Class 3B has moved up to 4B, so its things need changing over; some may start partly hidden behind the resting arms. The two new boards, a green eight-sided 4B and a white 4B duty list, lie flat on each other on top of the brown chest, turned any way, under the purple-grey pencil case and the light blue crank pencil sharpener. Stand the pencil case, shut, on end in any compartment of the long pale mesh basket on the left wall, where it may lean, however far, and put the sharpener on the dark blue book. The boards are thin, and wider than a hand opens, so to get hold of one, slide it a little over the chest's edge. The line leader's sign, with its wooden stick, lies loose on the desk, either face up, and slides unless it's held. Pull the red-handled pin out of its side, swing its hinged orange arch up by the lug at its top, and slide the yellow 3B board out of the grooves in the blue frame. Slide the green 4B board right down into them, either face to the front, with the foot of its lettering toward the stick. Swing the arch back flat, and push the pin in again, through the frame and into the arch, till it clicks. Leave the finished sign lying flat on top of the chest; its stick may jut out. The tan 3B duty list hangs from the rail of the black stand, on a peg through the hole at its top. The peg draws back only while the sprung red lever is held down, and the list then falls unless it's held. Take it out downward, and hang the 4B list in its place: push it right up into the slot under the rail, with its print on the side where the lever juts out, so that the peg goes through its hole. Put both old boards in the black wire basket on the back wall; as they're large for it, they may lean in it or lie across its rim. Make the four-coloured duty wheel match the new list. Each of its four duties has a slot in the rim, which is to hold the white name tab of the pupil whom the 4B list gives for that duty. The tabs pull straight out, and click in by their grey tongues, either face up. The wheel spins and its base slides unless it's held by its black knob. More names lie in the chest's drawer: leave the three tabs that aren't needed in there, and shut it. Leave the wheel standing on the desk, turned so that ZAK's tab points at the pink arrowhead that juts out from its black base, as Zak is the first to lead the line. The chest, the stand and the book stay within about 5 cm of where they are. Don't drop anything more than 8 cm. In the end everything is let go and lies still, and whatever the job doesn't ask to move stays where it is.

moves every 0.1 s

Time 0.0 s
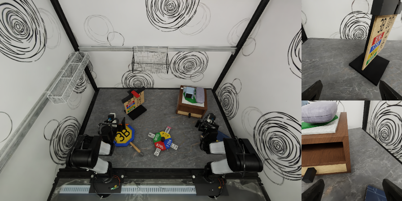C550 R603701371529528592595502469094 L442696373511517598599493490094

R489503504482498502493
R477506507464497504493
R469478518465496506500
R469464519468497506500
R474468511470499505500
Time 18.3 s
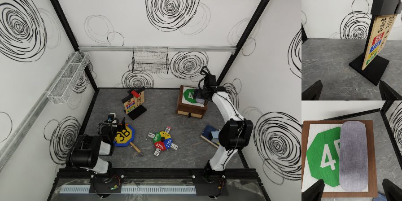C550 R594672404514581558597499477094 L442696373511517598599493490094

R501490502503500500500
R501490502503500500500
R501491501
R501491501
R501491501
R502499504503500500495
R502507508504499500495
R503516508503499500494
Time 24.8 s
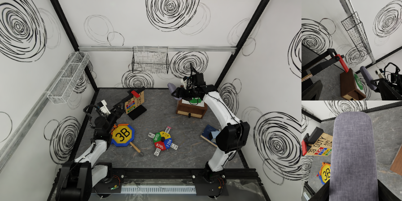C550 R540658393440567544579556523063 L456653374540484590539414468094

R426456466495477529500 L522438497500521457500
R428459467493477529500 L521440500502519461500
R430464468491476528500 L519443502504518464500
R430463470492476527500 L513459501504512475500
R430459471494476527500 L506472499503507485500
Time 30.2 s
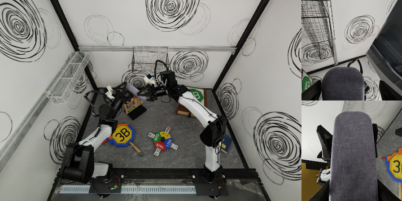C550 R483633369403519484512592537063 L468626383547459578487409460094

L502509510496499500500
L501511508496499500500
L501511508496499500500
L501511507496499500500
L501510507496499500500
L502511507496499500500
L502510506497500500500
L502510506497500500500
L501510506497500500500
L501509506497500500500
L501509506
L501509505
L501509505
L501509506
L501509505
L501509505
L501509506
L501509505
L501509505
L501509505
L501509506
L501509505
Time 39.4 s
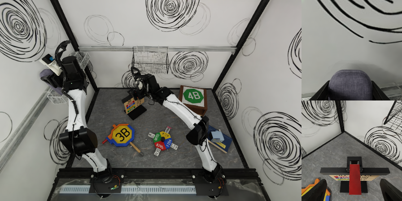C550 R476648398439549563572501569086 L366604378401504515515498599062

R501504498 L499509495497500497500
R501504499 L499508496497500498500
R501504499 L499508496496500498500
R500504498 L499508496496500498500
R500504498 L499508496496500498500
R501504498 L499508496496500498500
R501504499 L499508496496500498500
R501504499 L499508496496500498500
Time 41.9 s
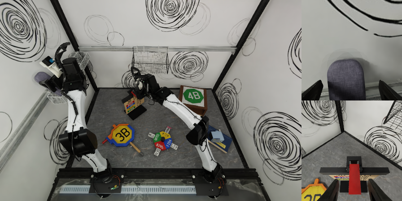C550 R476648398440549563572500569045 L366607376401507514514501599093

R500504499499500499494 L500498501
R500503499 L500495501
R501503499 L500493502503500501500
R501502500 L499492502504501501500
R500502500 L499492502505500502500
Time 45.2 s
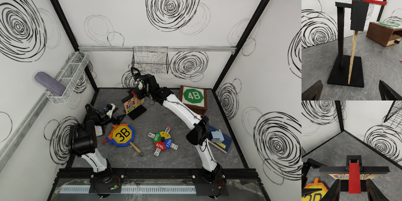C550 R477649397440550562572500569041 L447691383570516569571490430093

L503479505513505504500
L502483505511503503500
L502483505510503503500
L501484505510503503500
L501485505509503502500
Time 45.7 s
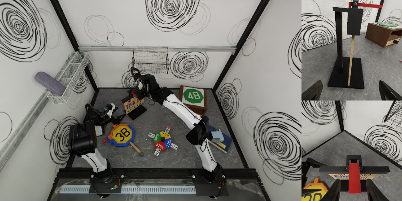C550 R477649397440550562572500569041 L447690383571514569570493429093

L501485505509502502500
L501485505509502502500
L501486505508502502500
L501487505508502502500
L501487505507502502500
L501487505507502502500
L501487505507502502500
L501487505507502502500
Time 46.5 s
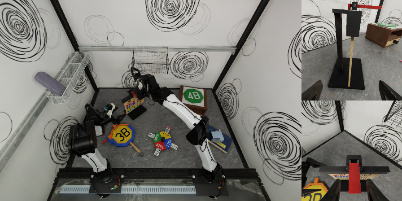C550 R477649397440550562572500569041 L447690384571514569570494429093

L501487505507502502500
L501488504507502502500
L501491502506502502500
L501495501504501501500
L501497500
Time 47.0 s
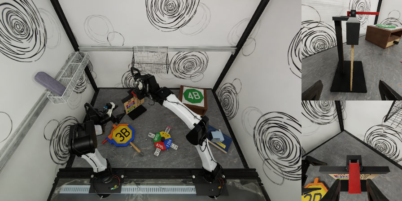C550 R477649397440550562572500569041 L447687385572511569569498428093

L501498501
L501499500
hold
hold
hold
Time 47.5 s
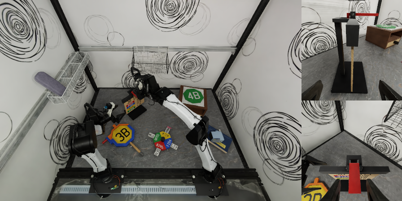C550 R477649397440550562572500569041 L447687385572511569569500428093

R500500500500500501460 L509501507500501500460
R500500500500500500460 L515502512500501500460
R500498500500500501482 L516503514500500500470
R500493500 L511505515499498500491
R500493500 L506504515499496499495
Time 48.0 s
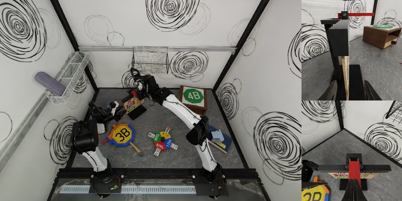C550 R477651397441552562572500569000 L454687387575510566566501425046

R500493500 L505503516499496499500
R499493499 L502503513499496499500
R499493499 L502503511499496499500
R499493499 L501503511499496500500
R500493500 L503503511499497500500
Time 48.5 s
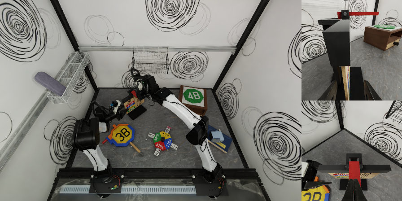C550 R477651397441552562572500569000 L456687390574510566567501425046

R500493500 L503503512499497499500
R499493499 L503504511498497499500
R499493499 L501505509498497499500
R499493499 L499503507498497499500
R500493500 L497503506498496500500
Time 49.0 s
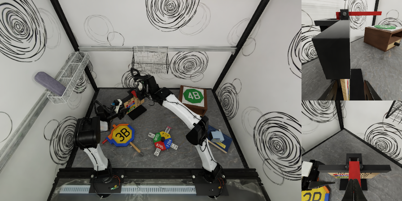C550 R477651397441552562572500569000 L458687392574510566567501425046

R500493500 L497503506498497500500
R500493500 L497503505498497500500
R500493499 L498503505498497499500
R499493499 L498504504498497499500
R499492499 L498504504498497499500
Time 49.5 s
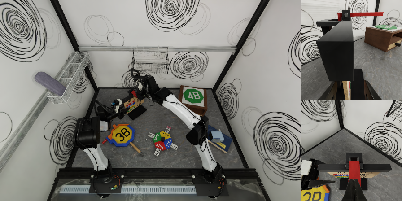C550 R477652397441552562572500569000 L458687392574510567567502426046

R500490500 L498504504498497500500
R500490500 L498505504498498500500
R500490500 L498505503498498500500
R499490499 L498505503498498499500
R499490499 L498505503498498499500
R499490499 L498505503498498499500
R500490500 L498505503498498500500
R500490500 L498505503498498500500
R500490500 L498504503498498500500
R499490499 L498504503
R499490499 L498504503498498500500
R499490500 L498504503498498500500
R500490500 L498504503
R500490500 L498504503
R499490500 L498504503
R499491499 L499503503
R499490499 L499503502
R499490500
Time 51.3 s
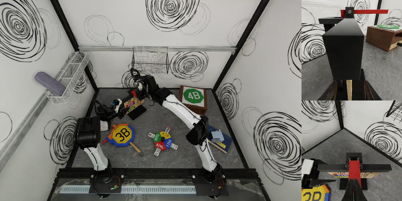C550 R477652397441552562572500569000 L457688393573510568568501427046

R500490500
R500490500
R499490499 L500501500500500499460
R499490499 L500501500500500499460
R499490500 L500500500500500500475
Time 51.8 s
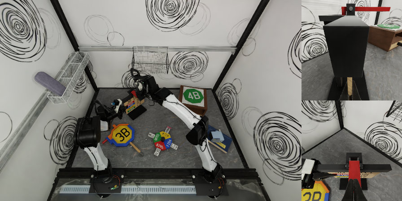C550 R477652397441552562572500569000 L457689393572511568569500427004

R500490500 L500498500
R500490500
R499490500 L501498500
R499490500 L500498500
R499490500
R499502502503500503500 L500498500
R498513504504500504500
R499525504502500503500 L501498499
R500519502503499504500
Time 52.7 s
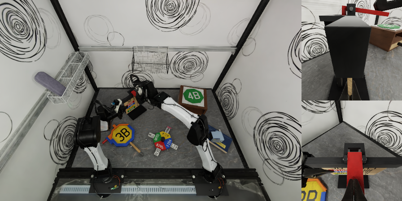C550 R476664398442555560572500569000 L457689393572511568569500427004

R500502502505499506500 L501498499
R501503501504500505500 L501497499
R501511502502500503500 L500497499
R502520501 L500497499
R503525500 L500497499
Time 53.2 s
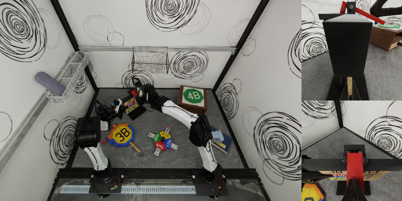C550 R475666399439547564572500569000 L457689393572511568569499427004

R503526499 L500497499
R504528499497500497500 L500497499
R504531499496500496500 L500497499
R504535498495500495500 L500497499
R505538497494500494500 L500497499
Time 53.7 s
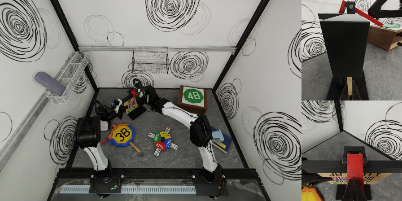C550 R475666400437542566572500569000 L457689393572512568569499427004

R505541497493500494500 L500497499
R506544496492500493500 L500497499
R506545496492500492500 L501497499
R506545496491500492500 L501497499
R506546495491500491500 L501497499
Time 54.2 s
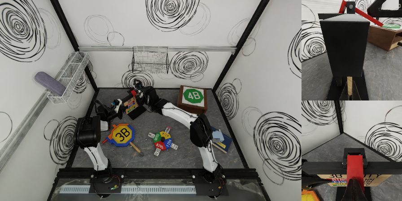C550 R474666400436539566572500569000 L457689393572512568569499427004

R506546495490500491500 L501497499
R507546495490500491500 L501497499
R507546495490499491500 L501497499
R507546495490499491500 L501497499
R507546495490500490500 L501497499
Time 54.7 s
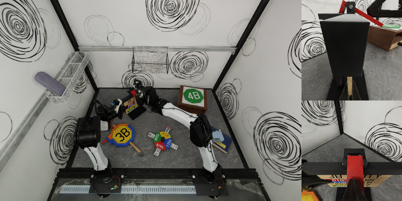C550 R474666400436539567572500569000 L457689394572512568569499428004

R507546495490500490500 L501497499
R507546495490500490500 L501498499
R507546495490500490500
R507546495490500490500
R507546495490500490500
R507546494490499490500 L501505499
R507546494490499490500 L501511499
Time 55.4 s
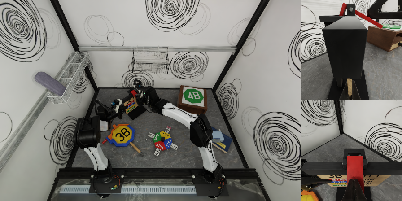C550 R474666400436539567572500569000 L457688394572511569569500428004

R507546494490499490500 L501515499
R507546495490500490500 L501519499
R507546495490500490500 L501521499
R507546495490500490500 L501520498
R507546495490500490500 L501521498496501500497
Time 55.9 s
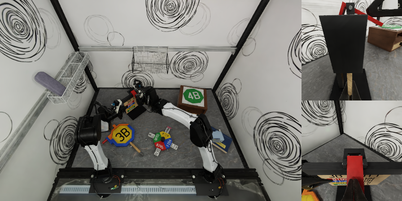C550 R474666400436538567572500569000 L457689394571508570570503428004

R507546495489500490500 L501524497496501500497
R507546494489499490500 L501527497495501500497
R507546494489499490500 L502528496495501500497
R507546495490500490500 L502526496494501500497
R507546495490500490500 L501521497495501500497
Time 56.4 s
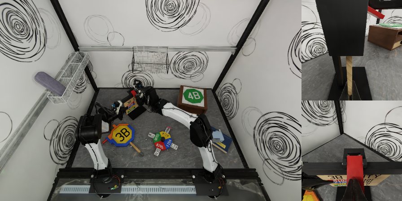C550 R474666400436538567572500569000 L457692394571509570570502429004

R507546495490500490500 L501518498496502500497
R507546495490500490500 L502517498496502500497
R507546495490500490500 L501516498496502500497
R507546494490500490500 L501516498496502500497
R507546494490499490500 L501516498496502500497
R507546495490499490500 L501516498496502500497
R507546495490500490500 L501516498496502500497
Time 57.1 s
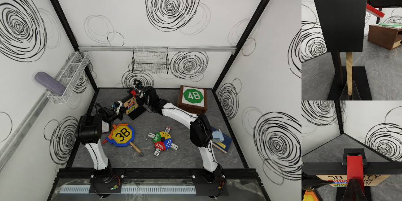C550 R474666400436538567572500569000 L457693394571509570570502428004

R507546495490500490500 L501516498496502500497
R507546495490500490500 L501513499496501500497
R507546495490500490500 L500508500
R507546495490500490500 L499504501
R507546495490499490500 L498503501
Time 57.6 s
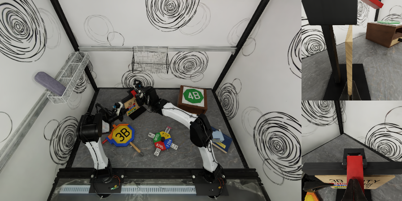C550 R474666400436538567572500569000 L458696393573510568568501427004

R507546494490499490500 L498503501
R507546494490500490500 L498504501
R507546495490500490500 L498504502
R507546495490500490500 L498504502
R507546494489500490500 L498503502
R507546494490499490500 L498503501
R507546494490499490500 L498504502
R507546494490500490500 L498503502
R507546495490500490500 L498503502
R507546495490500490500 L498504502
R507546495490500490500 L498503502
R509535493488499489500 L498503501
R510523491487499488500 L498504502
R511509490487500488500 L498503502
R512499490488500489500 L498503502
R513492489490500491500 L498504502
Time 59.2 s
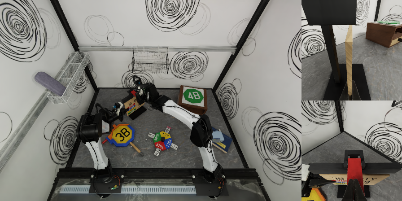C550 R476660398438545564572500569000 L458696393573510568568502427004

R512478489494500494500 L498504502
R515473480496500496500 L498503502
R518474470497499497500 L498503502
R516498456496498497500 L498504502
R512512446497498498500 L498503502
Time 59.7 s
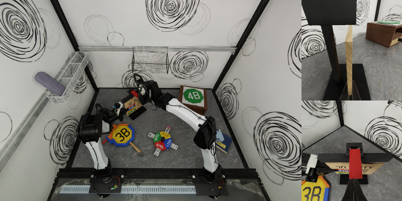C550 R481658390441553561572500570000 L458696393573510568568502427004

R504528439497498498500 L498503502
R497534441497498499500 L498503502
R494534447497500500500 L499503497
R493530452498503501500 L499504493
R488524453498504502500 L500503479
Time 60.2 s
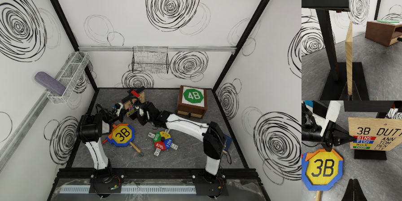C550 R480681365444565552568501573000 L458698391573512567568499427004

R484522452498505502500 L501499468
R482521450498505502500 L508487464505501502497
R483525450498505501500 L514481464508504503497
R487532449498503499500 L527466474517510508497
R490538449498503497500 L538454480525515512497
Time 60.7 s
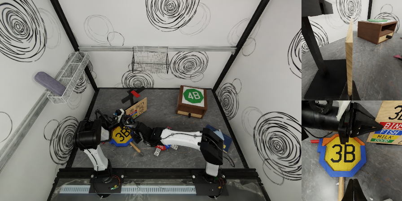C550 R472692341445568548568502574000 L464694377577510564563507423004

R494539457498503496500 L547444486531517515497
R496536465499503496500 L548444489531517516497
R500521483500504498500 L544441494532514516497
R502510496501504500500 L540439496532511515497
R502503503501504501500 L535437498532507514497
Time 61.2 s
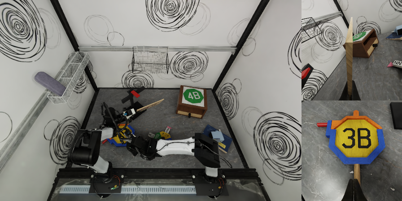C550 R469702329448572546567501574000 L484670372589501545538551423004

R503502503501503501500 L532436500532503513497
R504503503 L526434506532497513497
R504504502 L522432511531492512497
R504503502 L515430519529485511497
R503503502 L510429524527481511497
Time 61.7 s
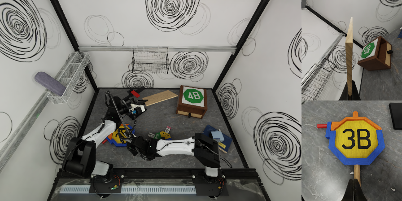C550 R469702329448571547568502573000 L497643372591495541526584452004

R504503502 L503429532524475511497
R504503502 L497429537521471511497
R504503503 L490434545517466512497
R504503503 L485440552513462513497
R504503502 L479456563505456514497
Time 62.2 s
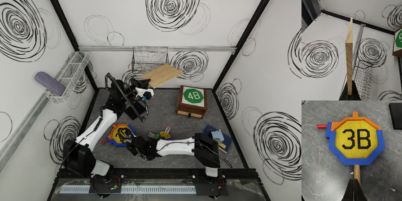C550 R469702329447571547568502573000 L499613385577488563524597489004

R504503502 L474469570499452515497
R504503502 L470484572494448516497
R504503502 L466494571491447517497
R504503502 L474506564490451515497
R504503502 L482514558491456514497
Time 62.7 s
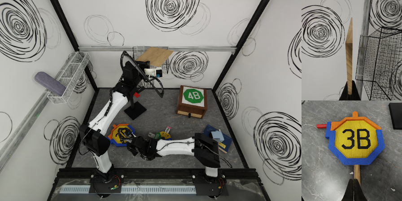C550 R470702329448571547568502573000 L497604412537500593509600496004

R503503502 L486523543491465511497
R502501501 L486527531491473509497
L482524518493480506497
L481515511497485503497
L484509507500489500497
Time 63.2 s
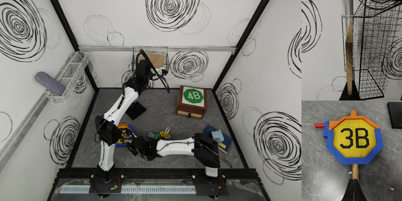C550 R470703329449571548569501572000 L497617423514514598498599486004

L487509507501492499497
L490513508501494499497
L492512508502495498497
L492503506503495497497
L490502504502495498497
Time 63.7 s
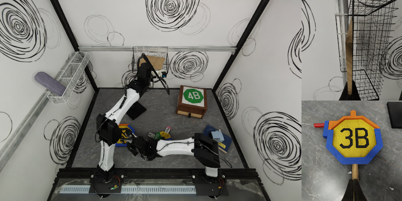C550 R470703330449571548569501572000 L498623425512514598497599487004

L490501502500495498497
L490501502500495498497
L489500501499495498497
L489501501499495498497
L489501501499495498497
L489501501499495498497
L489501501499495498497
L490501501499495498497
L490500501500495498497
L490501501499495498497
L490501501499495498497
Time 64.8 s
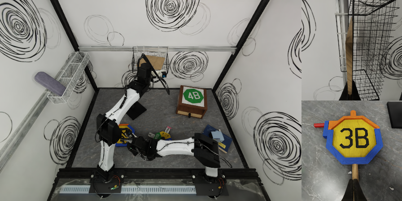C550 R470703330449571548569501572000 L498623425512513598497599487004

L491501501499496498497
L491500501499496498497
L491501501499496498497
L491500501499496498497
L491501501499496498497
L491501501499496498497
L491501501499496498497
L491501501499496498497
L491501501499496498497
L491501501499496498497
L492501501499496499497
L494501500
L496502499
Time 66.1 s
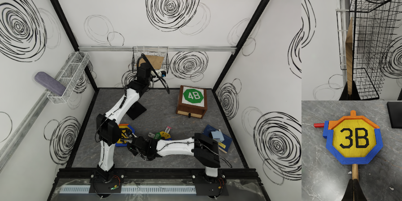C550 R470703330449571548569501572000 L496622426510513599499599487004

L497502499
L497502499
L497502499
L497502499
R500500500500500500540 L498502499499499500540
R500500500500500500540 L498502499499499500540
R500500500500500500531 L499501499500500500534
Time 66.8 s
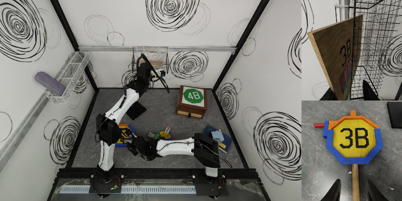C550 R470703330449571548569501572041 L494623426507513599500599486044

R500500500500500500506 L503500499500502501508
L505499498
L506496497501503501500
L506496497501503501500
L506496497501503501500
R499508501 L506496497501503501500
R498515503 L506496497501503501500
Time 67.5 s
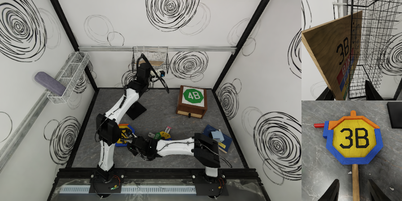C550 R470703330448571548569501572045 L494624426506514599500599486049

R498523504 L506496497501503501500
R498531504500499500500 L506496498
R499536504 L504494484
R500537505500499498500 L502493471
R497530504 L499493458
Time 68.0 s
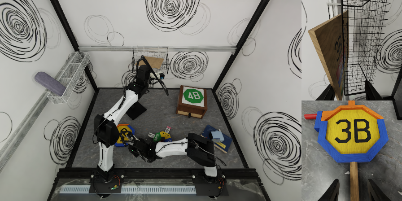C550 R471713330449571549570501572045 L493627422507518598498598482049

R496525504 L500485451504501499500
R496521503 L495489448503501497500
R497521503 L490497449501500496500
R498517502 L477517454491501493500
R499513502 L469532458481503491500
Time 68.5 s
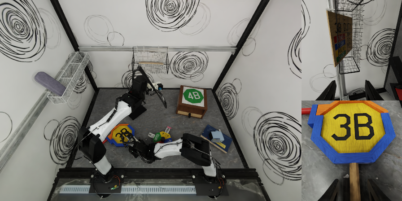C550 R470718331448570549570501571045 L489630401510523597498597477049

R499510501 L463541462476503490500
R499509501 L459547464473502490500
R500509501499498498500 L461552463472501490500
R501510501499498498500 L465554462472501490500
R500510500499498498500 L467555460472499490500
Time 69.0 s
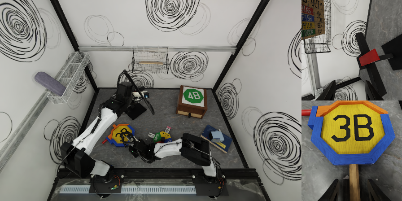C550 R470718332448570549570502571045 L470646388510550586509586449049

R500510500499498498500 L468554460473498490500
R500510499499497497500 L468553460473496490500
R501510499499497497500 L467553460474494490500
R501510499499497497500 L466552460474493490500
R501510499499498497500 L466551459475492490500
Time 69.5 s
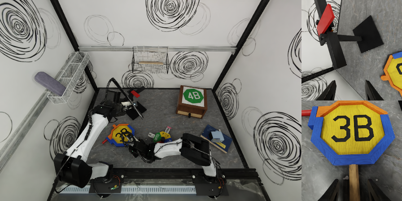C550 R470718332448569550570502571045 L452666374507573567524564427049

R501510499499498497500 L467550460476490490500
R501511499499498497500 L468549460476489490500
R501511499499498497500 L468549459476488490500
R501510499499498497500 L468548458477486489500
R501510499499498497500 L469548455477484488500
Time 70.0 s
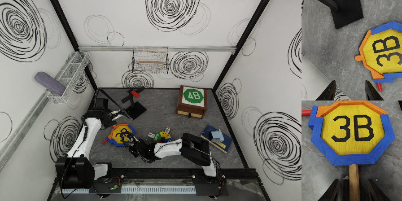C550 R470718332448569550570502571045 L435685359503589545545539420049

R501511499499498497500 L470546454478483488500
R501510499499498497500 L472545452479482487500
R501510499499498497500 L474545451480481487500
R500510499499498497500 L477545449480479486500
R501511499499498497500 L479544449481478486500
